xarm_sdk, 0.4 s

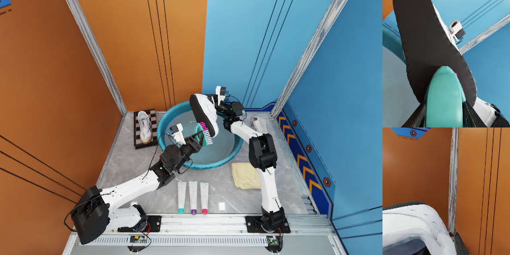R 530 7 342, 25 90 36, 96 -28 3, 22. L 306 22 318, 80 -60 9, -41 -43 81, 43. Camera -124 57 882, 64 1 -77, 1 -100 0
right.set_servo_cartesian([530.3, 7.4, 341.8, 5.3, -68.8, -111.1])
right.set_gripper_position(193)
left.set_servo_cartesian([305.7, 21.6, 318.0, 83.9, -35.7, 56.8])
left.set_gripper_position(386)

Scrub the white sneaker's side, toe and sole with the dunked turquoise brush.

right.set_servo_cartesian([530.2, 8.6, 341.9, 4.9, -68.7, -110.7])
right.set_gripper_position(0)
left.set_servo_cartesian([293.3, 29.0, 323.3, 84.0, -36.5, 54.5])
left.set_gripper_position(0)
